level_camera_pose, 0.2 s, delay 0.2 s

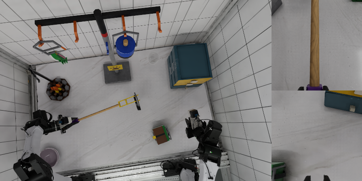R 283 975 28, -23 77 59, 94 3 33, 17. L -344 1067 27, 85 47 25, 30 -2 -95, 20. Camera 1164, 0 98 19, 100 0 0
R571744257477577559594503533017 L414767257585547525530498405020

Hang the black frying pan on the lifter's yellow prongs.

R572743256480578560595501531017 L414767257584547526530498405009
